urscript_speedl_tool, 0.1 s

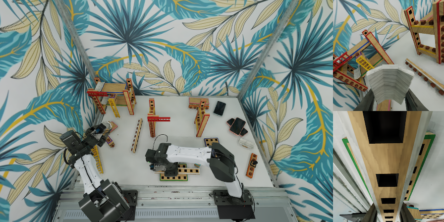R 57 839 241, 27 96 0, 3 -1 100, 31. L -311 661 409, 39 25 89, 75 47 -46, 43. Camera 896, 1 78 62, 100 -2 0

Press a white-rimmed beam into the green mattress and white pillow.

speedl(in_tool([-0.002, -0.002, -0.003, 0.00, 0.00, 0.00]), a=5) # right
rq_move(255) # right
speedl(in_tool([0.000, 0.000, 0.000, 0.00, 0.00, 0.00]), a=5) # left
rq_move(255) # left
